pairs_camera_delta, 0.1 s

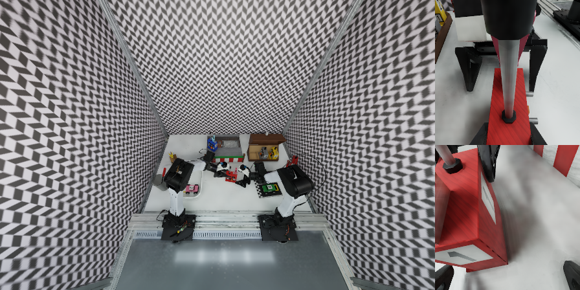R 161 241 931, -82 16 55, 33 -65 68, 105. L 71 209 891, 90 40 20, -20 76 -62, 34. Camera 896, -1 -63 -77

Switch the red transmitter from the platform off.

R: position x=-5 y=-16 z=+7 rotation rx=+0.9 ry=-0.4 rz=+0.3 grip=+1 | L: grip=-34
